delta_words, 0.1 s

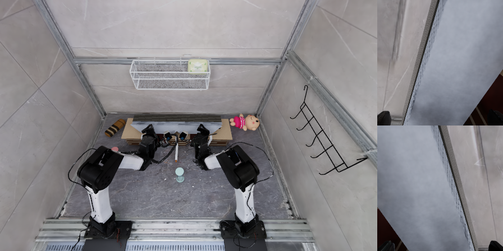R 66 763 606, 1 18 98, 32 -93 17, 89. L -201 763 605, -1 20 98, 31 93 -18, 89. Camera 888, 0 76 65, 100 0 0

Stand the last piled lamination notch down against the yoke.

R down 8 near 9 tipnear 2 ccw 1 tipright 3 open 1 L right 2 down 7 near 7 tipnear 1 cw 1 tipleft 3 open 1
